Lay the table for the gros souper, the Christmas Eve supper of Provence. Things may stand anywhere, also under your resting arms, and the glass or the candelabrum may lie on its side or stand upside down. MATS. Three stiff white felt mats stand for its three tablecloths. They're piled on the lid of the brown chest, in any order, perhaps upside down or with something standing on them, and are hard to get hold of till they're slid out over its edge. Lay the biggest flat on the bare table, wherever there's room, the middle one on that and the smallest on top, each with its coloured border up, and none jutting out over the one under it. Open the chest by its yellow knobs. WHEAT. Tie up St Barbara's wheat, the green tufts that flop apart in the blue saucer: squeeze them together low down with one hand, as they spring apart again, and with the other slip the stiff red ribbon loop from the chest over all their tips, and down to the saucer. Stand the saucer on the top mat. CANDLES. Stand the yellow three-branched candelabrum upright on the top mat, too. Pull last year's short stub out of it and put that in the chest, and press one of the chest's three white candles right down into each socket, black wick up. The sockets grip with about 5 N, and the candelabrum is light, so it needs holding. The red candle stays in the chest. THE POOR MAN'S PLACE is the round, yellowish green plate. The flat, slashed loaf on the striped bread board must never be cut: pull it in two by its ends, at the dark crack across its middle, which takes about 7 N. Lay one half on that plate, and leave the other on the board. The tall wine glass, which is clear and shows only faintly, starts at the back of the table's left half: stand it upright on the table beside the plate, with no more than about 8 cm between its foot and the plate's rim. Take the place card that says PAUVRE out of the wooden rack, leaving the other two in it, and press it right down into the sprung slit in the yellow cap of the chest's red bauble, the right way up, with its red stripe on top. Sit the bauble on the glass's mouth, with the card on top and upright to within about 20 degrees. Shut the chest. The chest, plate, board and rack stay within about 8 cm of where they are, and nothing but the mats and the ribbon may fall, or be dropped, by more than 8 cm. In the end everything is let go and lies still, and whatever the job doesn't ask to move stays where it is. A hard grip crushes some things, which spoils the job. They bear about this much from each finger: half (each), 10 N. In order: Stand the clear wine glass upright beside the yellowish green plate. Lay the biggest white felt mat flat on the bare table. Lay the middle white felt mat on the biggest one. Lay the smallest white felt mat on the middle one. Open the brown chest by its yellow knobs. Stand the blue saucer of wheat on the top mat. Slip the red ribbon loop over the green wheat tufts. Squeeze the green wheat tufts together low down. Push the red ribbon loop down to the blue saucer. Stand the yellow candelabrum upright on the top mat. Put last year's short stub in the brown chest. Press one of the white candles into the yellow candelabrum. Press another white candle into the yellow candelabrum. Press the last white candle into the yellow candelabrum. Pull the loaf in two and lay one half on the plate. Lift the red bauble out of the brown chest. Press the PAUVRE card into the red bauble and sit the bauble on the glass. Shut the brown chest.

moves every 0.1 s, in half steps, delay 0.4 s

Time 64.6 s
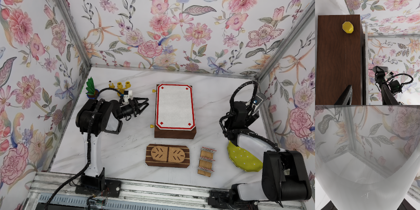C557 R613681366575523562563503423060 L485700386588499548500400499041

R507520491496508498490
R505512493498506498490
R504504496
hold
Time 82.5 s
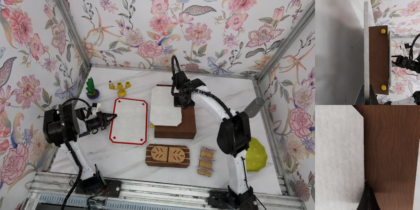C557 R530702382502595531600499497000 L441714372584518552520402501005

L487512513503494550505
L483514508502496548500
L478518502500496546500
L461512495501496538500
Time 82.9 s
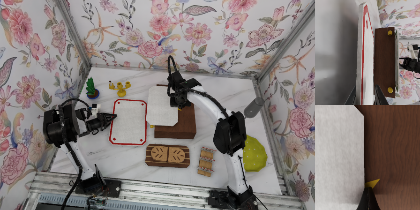C557 R526702382502595531600499496000 L440717372580526554529404503023

L449504491503498530500
L443498487502498522500
L440496485502498518500
L461494486501500514500
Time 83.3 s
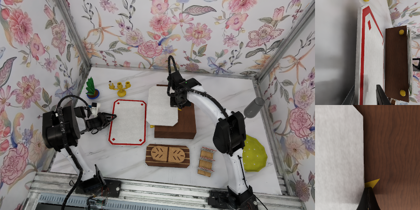C557 R527702382502595530600499495000 L438719372575539554545411503027

L475494488501502512500
L489482493501504510500
L494470499503502510500
L497458510511506513500
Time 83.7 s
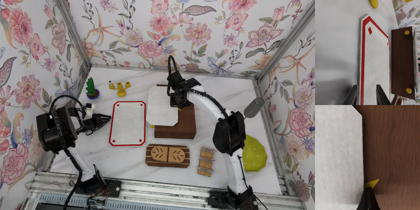C557 R527702382503595530600499494000 L430720370571544555550414504027

L500452518520508516500
L503460532530514521500
L509468537536518525500
L516474543545524526500
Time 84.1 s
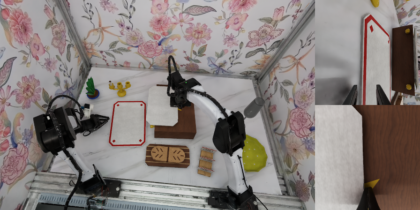C557 R527702382503595530600499494000 L429718369571545554551414503027

L518476549549526528500
L517478551551526527500
L518484549551526527500
L520486546553524527500
